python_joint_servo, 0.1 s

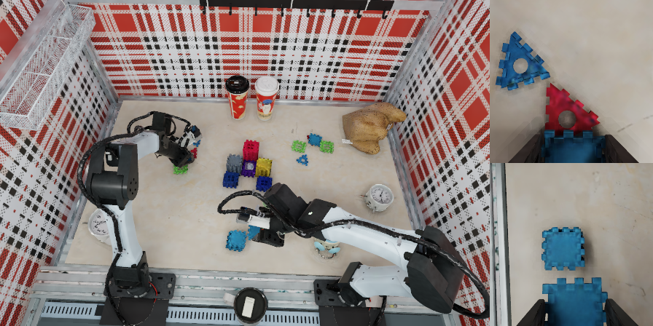R joints 54 72 42 -28 -15 -26, 143 -32 98, 9 57 -82, 99 -11 2, 49. L joints -2 118 76 -24 20 43, 456 228 16, 36 -35 -86, -75 -66 -4, 49. Camera -169 -8 942, 54 2 -84, 4 -100 0
right.servo_j([0.935, 1.252, 0.725, -0.488, -0.267, -0.449])
right.gripper.move(0.049)
left.servo_j([-0.037, 2.061, 1.323, -0.420, 0.342, 0.744])
left.gripper.move(0.049)

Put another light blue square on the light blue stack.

right.servo_j([1.022, 1.272, 0.690, -0.440, -0.230, -0.359])
right.gripper.move(0.037)
left.servo_j([-0.039, 2.066, 1.349, -0.440, 0.341, 0.743])
left.gripper.move(0.037)
